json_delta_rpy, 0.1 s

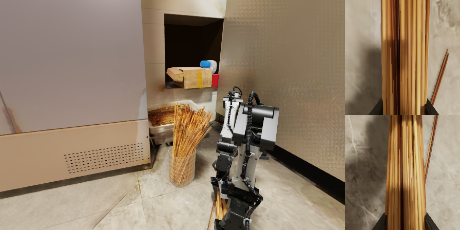R 122 356 75, 3 49 -87, 100 -4 1, 40. L 132 543 45, 20 24 -95, 98 -5 19, 41. Camera 252 908 681, 15 -92 -35, -99 -16 0

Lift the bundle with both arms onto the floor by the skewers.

{"right": {"position": {"x": -0.6, "y": -0.9, "z": -4.2}, "rotation": {"roll": 0.0, "pitch": -0.1, "yaw": -0.2}, "grip": 0.36}, "left": {"position": {"x": -0.1, "y": -0.2, "z": -4.2}, "grip": 0.38}}
